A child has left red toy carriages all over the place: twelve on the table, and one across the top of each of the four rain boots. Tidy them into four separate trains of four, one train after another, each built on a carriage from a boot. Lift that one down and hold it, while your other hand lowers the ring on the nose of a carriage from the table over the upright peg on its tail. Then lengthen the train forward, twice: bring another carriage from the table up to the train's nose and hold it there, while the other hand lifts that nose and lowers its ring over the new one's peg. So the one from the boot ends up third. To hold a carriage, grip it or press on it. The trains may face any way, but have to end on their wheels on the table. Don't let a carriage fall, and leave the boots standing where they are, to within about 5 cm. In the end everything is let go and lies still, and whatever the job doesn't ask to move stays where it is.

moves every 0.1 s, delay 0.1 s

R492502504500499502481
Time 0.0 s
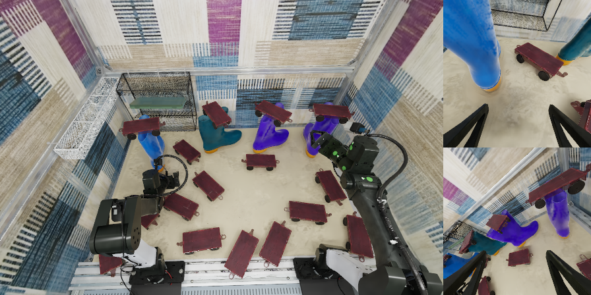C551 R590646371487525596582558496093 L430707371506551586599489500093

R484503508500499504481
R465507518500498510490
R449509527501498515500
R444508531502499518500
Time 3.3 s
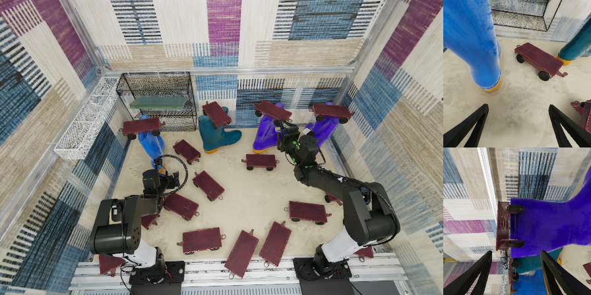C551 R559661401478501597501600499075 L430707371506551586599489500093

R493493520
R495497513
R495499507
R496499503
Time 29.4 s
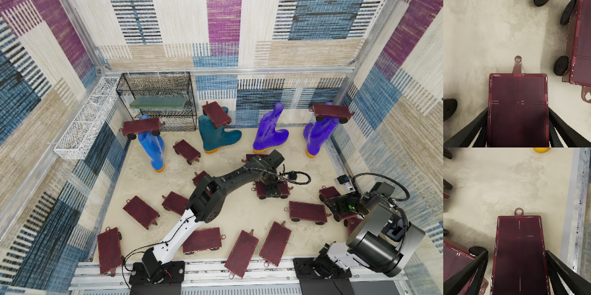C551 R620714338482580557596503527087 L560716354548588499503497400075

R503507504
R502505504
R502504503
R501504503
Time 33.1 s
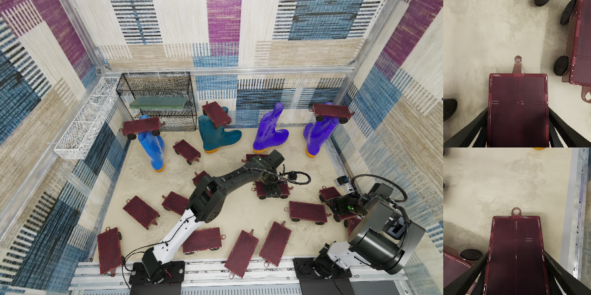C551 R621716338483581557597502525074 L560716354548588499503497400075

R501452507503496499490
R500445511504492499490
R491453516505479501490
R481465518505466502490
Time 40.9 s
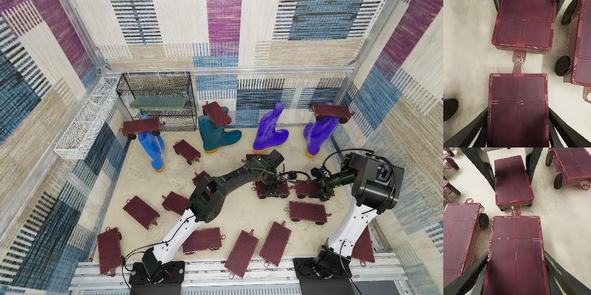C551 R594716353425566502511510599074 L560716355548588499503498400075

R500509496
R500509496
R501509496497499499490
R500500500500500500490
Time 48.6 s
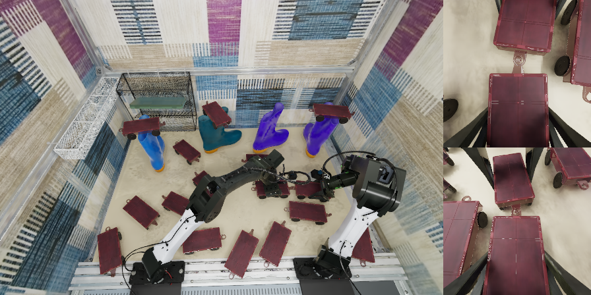C551 R595717353426567506513506599074 L560716355548588499503498400075

R499505498
R500500500500500500490
hold
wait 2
R500500500500500500519
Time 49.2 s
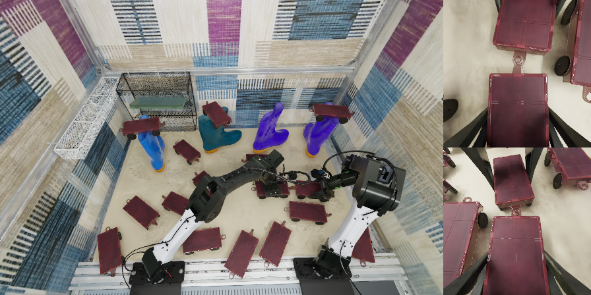C551 R595716353426567505513507599074 L560716355548588499503498400075

R500500500500500500519
R500500500500500500514
hold
hold
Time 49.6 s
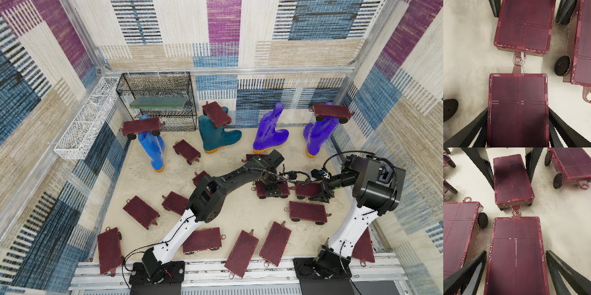C551 R595717353426567505513507599092 L560716355548588499503498400075

hold
R500498500 L499500500500500500519
R500496501501500500500 L499500500500500500519
R500486501502500499500 L500499501500500500514
R501477502 L506490507503499497500
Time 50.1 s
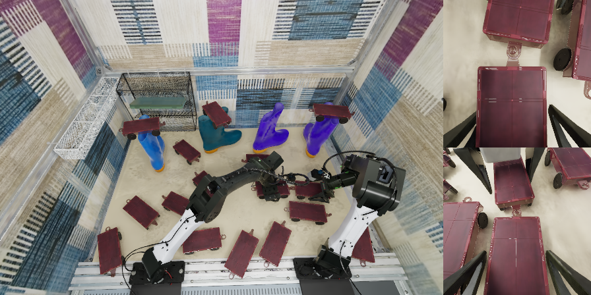C551 R595717353426567505513507599092 L558719353545589496503494400092

R500465502 L508487509504499496500
R501453503 L508486509504499496500
R500456501502500499500 L507480508504499496500
R499464499 L505478506503499497500
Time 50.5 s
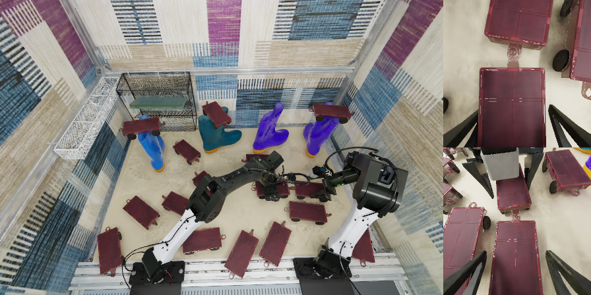C551 R595710354426567505513506599092 L559718353546589497503495400092

R498477497 L503457505503499496500
R499484497 L501435504504498495500
R500486499 L495424504505495494500
R500487501 L487421502505491493500
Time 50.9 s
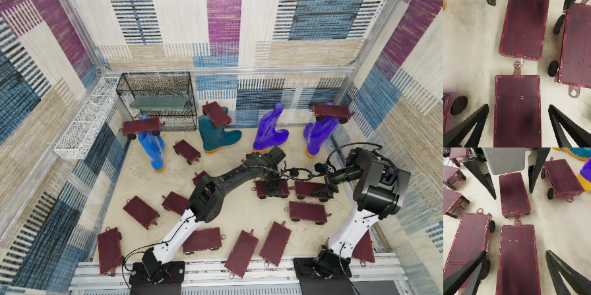C551 R594706353425566504513508599092 L561708355549587499503498400093

R501486502503500499500 L477437501504484494500
R501485503504500498500 L470452504504478494500
R490482503505499496500 L464470510503470494500
R478481503506497494500 L463479518504464493500
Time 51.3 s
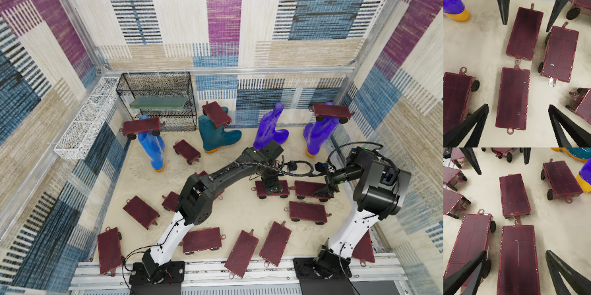C551 R594704353425566504513508599092 L553696352550586504515497401093

R455486504505495493500 L457486523505456493500
R435495504504493492500 L451486527505450492500
R424504504502493491500 L443487530506443492500
R423508507502495490500 L438489533507439492500
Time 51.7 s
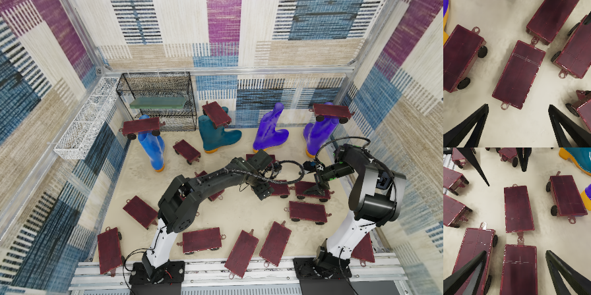C551 R579700352429571500505504600092 L539700350543588519549495413093

R429508511503497489500 L434491532508436494500
R435506514504499490500 L431493530508435495500
R455503515504502492500 L428493528508434497500
R472500514505504495500 L423493526508433498500
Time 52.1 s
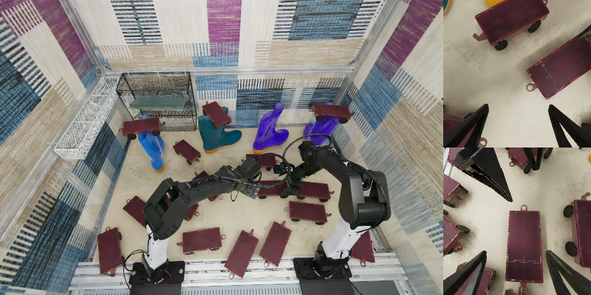C551 R554703351437577491493506600092 L520704353525589539588497452093

R489498514505504497500 L419489522509433499500
R496497513505504498500 L414487517509433500500
R498496510505502499500 L412485513509434502500
R497495510506501500500 L411483510509435503500
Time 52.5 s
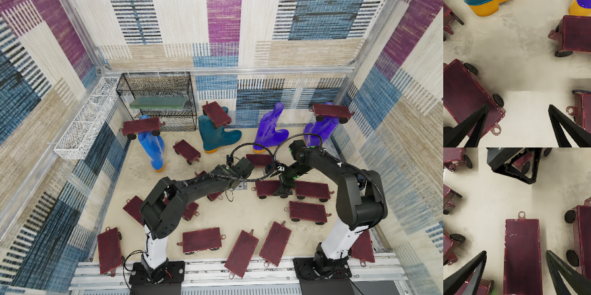C551 R550704352440580493496507600092 L504706358501588548600497503093

R497495509506500500500 L423481508509444504500
R497495508506500500500 L435483506509453505500
R497495507505500500500 L454489502506469506500
R497495505504500501500 L467494499504480507500
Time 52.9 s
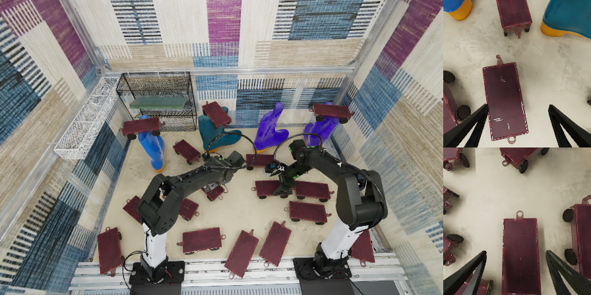C551 R551704353440580495498505600092 L484703361474586544581495558093

R498496502 L477493500504489506500
R499498501 L482492502504493506500
L484491503504495506500
L484491503503496506500
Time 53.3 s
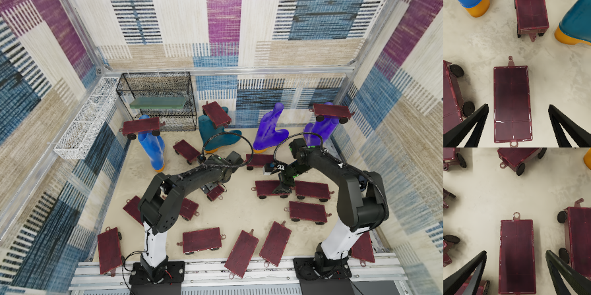C551 R550703355440580497498502600092 L480703359469585542575495566093

L486492503503497505500
L490493503503498504500
L495495502502499502500
L499496501
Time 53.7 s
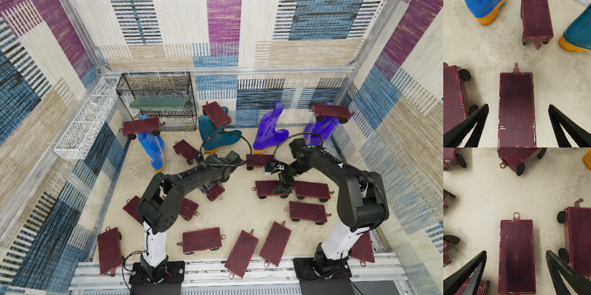C551 R550703355440580497498502600092 L477702360463583542573498568093

L501497501
L501498501
hold
hold
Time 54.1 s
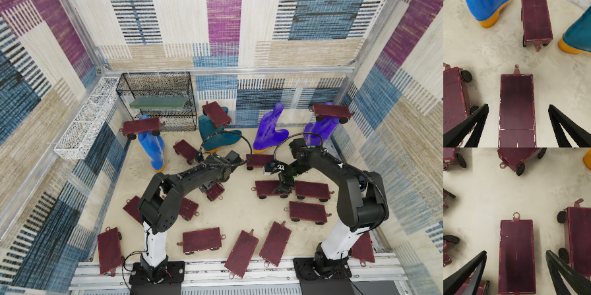C551 R550703355440580497498502600092 L477701360462582543573498568093

hold
R499504499 L501504500
R498508499 L501508500
R498517500 L500517500
R497524501 L500527499500499500500
R498528502 L499534498
R498530504 L500536500
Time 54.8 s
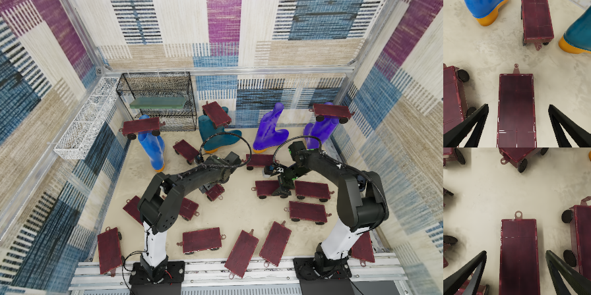C551 R550707353440580497497502600092 L477704360463582543573496569093

R498528505 L500535500
R498526505 L500532500
R498519505 L500524500
R499515504 L500519499
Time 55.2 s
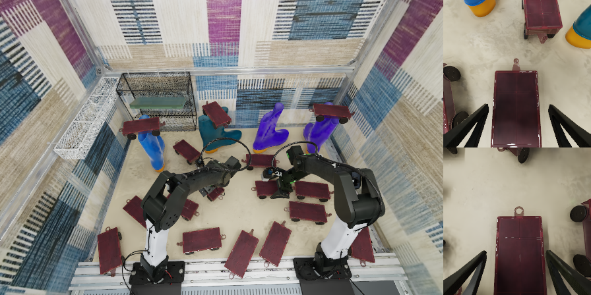C551 R550714354440580497498502600092 L477711361463582543573496569093

R499511503 L499515498
R499509501 L498515497
R499509500 L497514496
R499509500 L497514496
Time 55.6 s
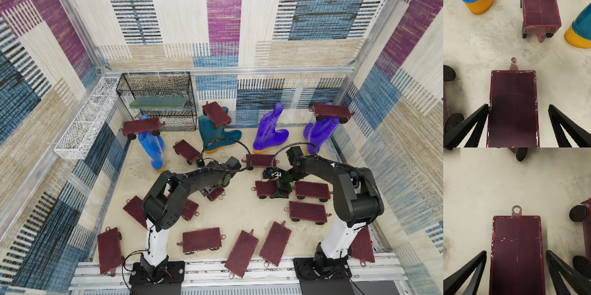C551 R550715355440580499497500600092 L477712361464582544572495569093

R500509499497499500475 L497512496497500501475
R500507499498499500475 L499507498498500501475
R500503500499499500486 L500503500500500500486
R500502500499500499493 L500502500500500500493
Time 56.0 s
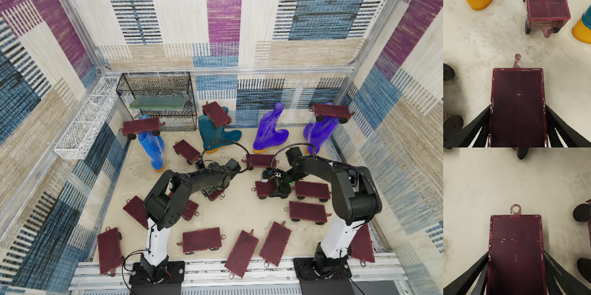C551 R549716354440580497497502600074 L477715360462582543572497569075

R500502500499500499493 L500502500500500500493
R500502500499500499493 L500502500500500500493
R501502500
R502502500
R502502500
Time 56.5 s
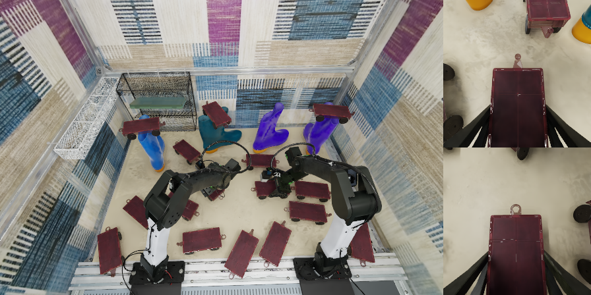C551 R549716354440580497497502600075 L476715360462582543572497569075

R502502500 L500502499
R502502500 L500502499
R502502500 L500502498
R502502500 L500502499
R501502501 L500502499
R501502500 L501502499
R502502500 L501502498
R502502500 L501502498
R502502500 L501502499
R501499500 L501493499500500498490
R501497500 L502485500
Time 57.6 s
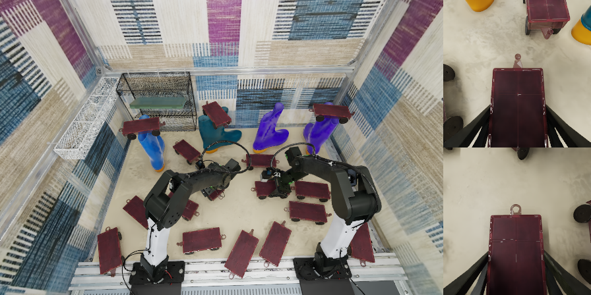C551 R549716354440580497497502600075 L476715360462582543572497569075

R502491500 L502468500501500497490
R501484501 L502451500502500497490
R501480501 L503431500504504496490
R501476503 L505414502507509494490
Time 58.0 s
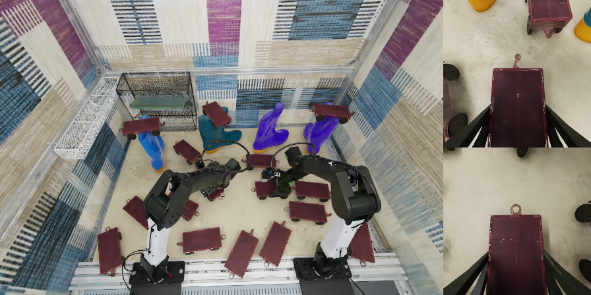C551 R549716354440580495497504600075 L476712360461583541572499569075

R500477504503500501490 L511422499507523494490
R500479504504500501490 L516439497506536497490
R500481504504500501490 L522466495504548501490
R500482505505500501490 L528484496503556503490
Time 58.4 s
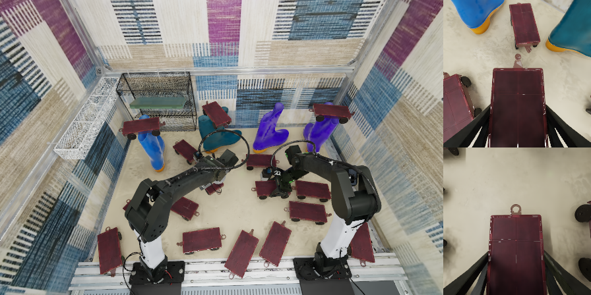C551 R549715353440580493497506600075 L477696359473582550584494555075

R500482505505500501490 L537489501503561502490
R500482506506500501490 L542485505505564499490
R500482506506500501490 L545480507507565497490
R499483506506500501490 L543479508508565495490
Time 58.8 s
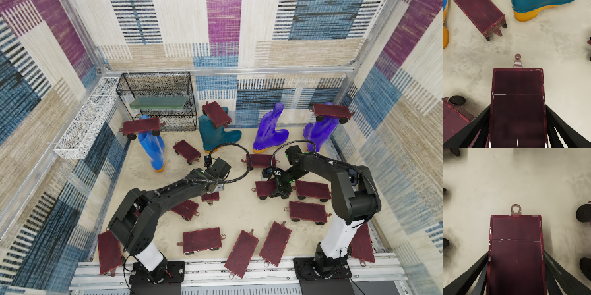C551 R549714353440580493497507600075 L481702354497587550600501503075

R499486505505500501490 L544474506509565494490
R499492503 L545470504510566493490
L545466501510567491490
L544466499510567491490
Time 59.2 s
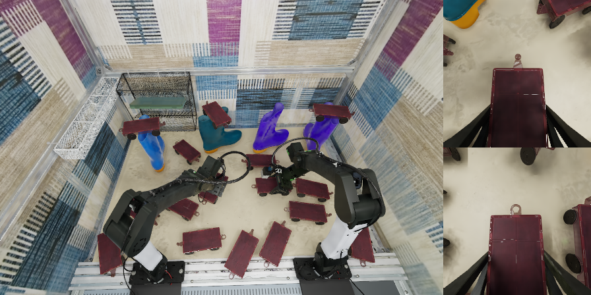C551 R549710355440580497497502600075 L489705354526588539586497449075

L544467499510567490490
L543469496509568491490
L538478493508561491490
L533486490507554490490
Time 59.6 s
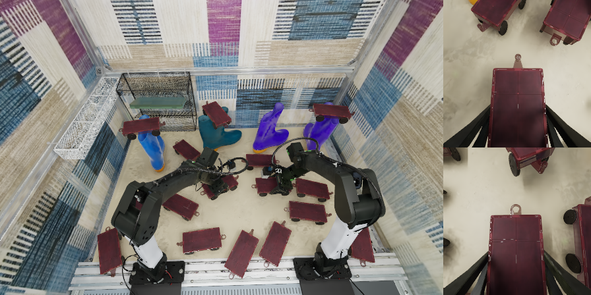C551 R549710355440580497497502600074 L498703355547587517543494410075

L526502490506539491490
L521513493505527491490
L518514498506516491490
L518512502507510491490
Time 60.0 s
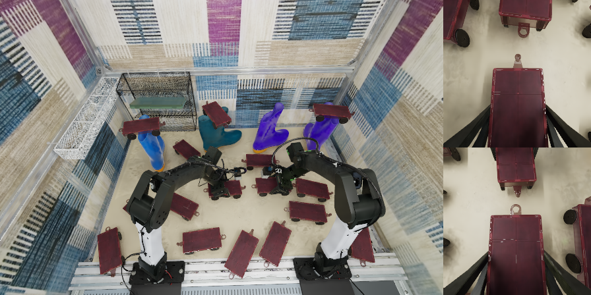C551 R549710355440580497497502600074 L503712352551586498510491401075

L518502504507507491490
L513503504505505494490
L508502502503504496490
L505501500502503498490
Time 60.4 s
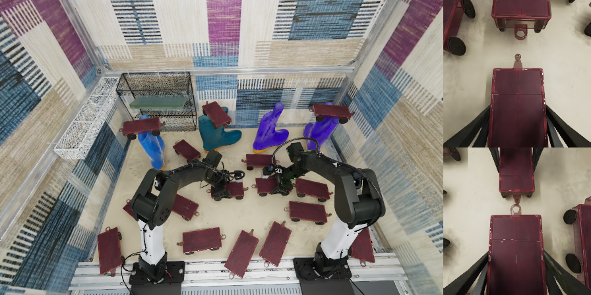C551 R549710355440580497497502600074 L506714354557582499505495400075

L505501499502503499490
L504501498501503499490
R498501499 L504501498501503499490
R495502499 L504501498501503499490
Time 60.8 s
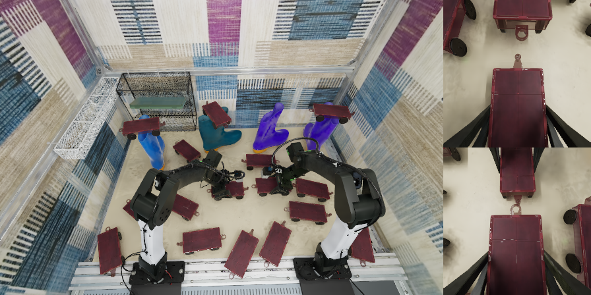C551 R549710355440580497497502600074 L506715354557582500505496400075

R490502499 L504501498501503499490
R486502498 L504501498501503499490
R485504499 L504501498501503499490
R488505500 L504501498501503499490
R493507501 L504501498501503499490
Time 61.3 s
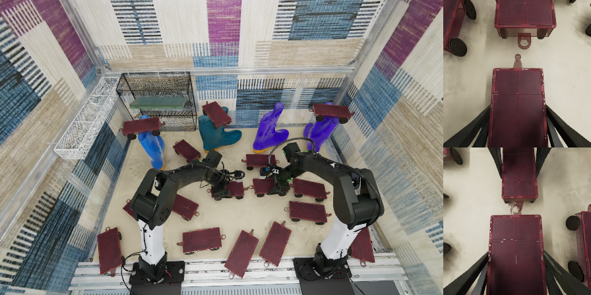C551 R545709354439579496496502600074 L506715354557582500505496400075

R497508501 L504501498501503499490
R499508500 L504501498501503499490
R500508500 L504501498501503499490
R500507499 L504501498501503499490
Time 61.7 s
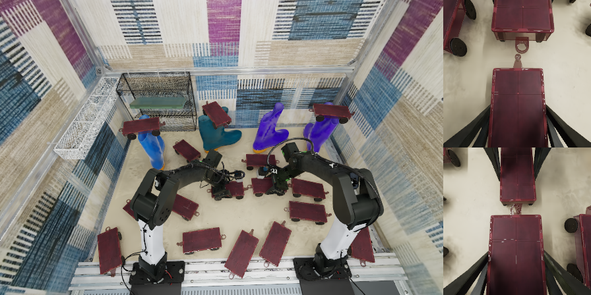C551 R544709355439579497497501600074 L506715354557582500505496400075

R500508499 L504501498501503499490
R500507499 L504501498501503499490
R500506499 L504501498501503499490
R500504499 L504501498501503499490
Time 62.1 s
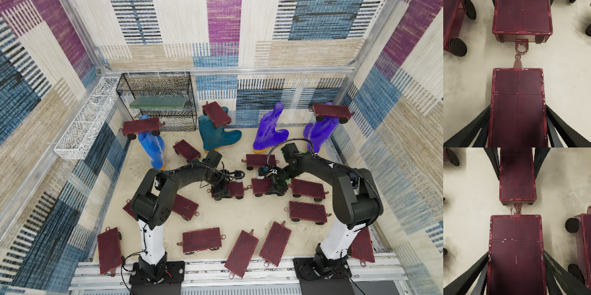C551 R544710355439579497497502600074 L506715354557582500505496400075

R500503499 L504501498501503499490
L504501498501503499490
L504501498501503499490
L504501498501503499490
L504501498501503499490
L504501498501503499490
R500500501 L504501498501503499490
R499500502 L504501498501503499490
R498500504 L504501498501503499490
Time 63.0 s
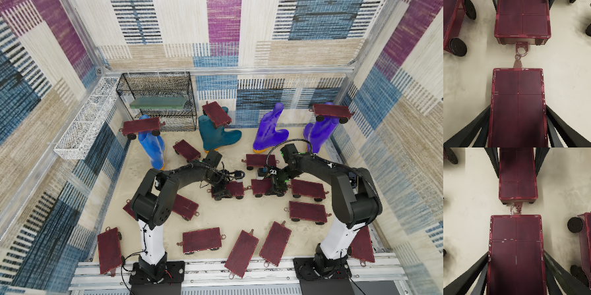C551 R544712354440580496497502600074 L506715354557582500505496400075

R497499505 L504500498501503499490
R497497506 L504501498501503499490
R498495507 L504501498501503499490
R498494507 L504501498501503499490
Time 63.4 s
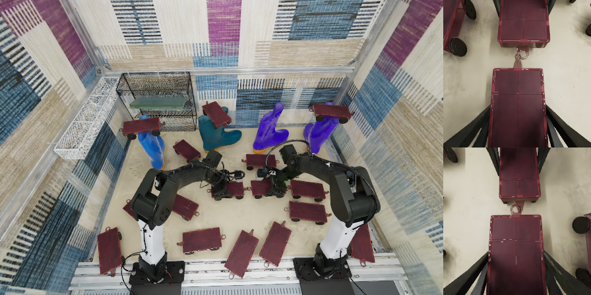C551 R544713354440580495497504600074 L506715354557582500505496400075

R498494507 L504500498501503499490
R498494507 L504501498501503499490
R498494507 L504500498501503499490
R498494507 L504501498501503499490
R499496505 L504501498501503499490
R499498502 L504501498501503499490
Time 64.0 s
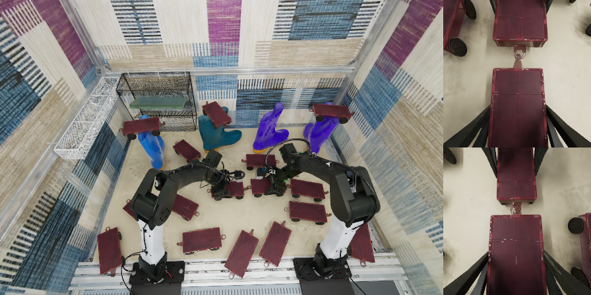C551 R543712355440580496497503600074 L506715354557582500505496400075

L504501498501503499490
L504501498501503499490
L504501498501503499490
L504500498501503499490
L504501498501503499490
R500500500 L504500498501503499490
R500501501 L504501498501503499490
R500502501 L504501498501503499490
R500503501 L504501498501503499490
R500504501 L504500498501503499490
R501505500499500499490 L504500498501503499490
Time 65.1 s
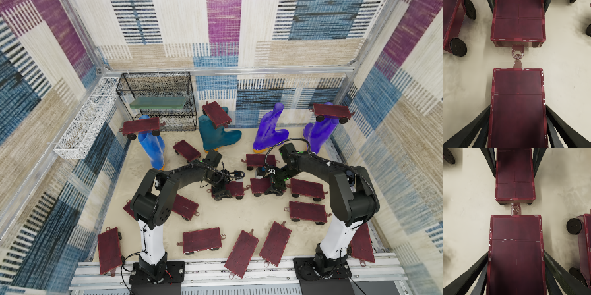C551 R543712356440580496497502600074 L506715354557582500505496400075

R501505499 L504500498501503499490
R501506498 L504501498501503499490
R501506498498500499490 L504500498501503499490
R501507498 L504500498501503499490
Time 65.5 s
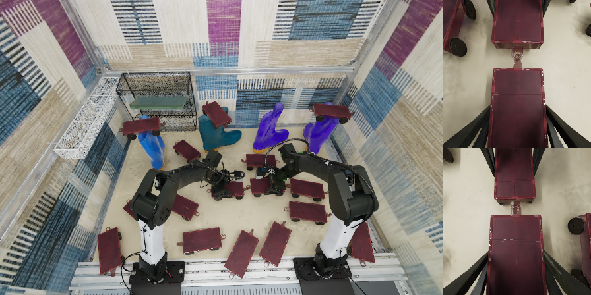C551 R543713356440580496497503600074 L506715354557582500505496400075

R501508497497500499490 L504500498501503499490
R501507497 L504501498501503499490
R501506497498500499490 L504501498501503499490
R501506497 L504500498501503499490
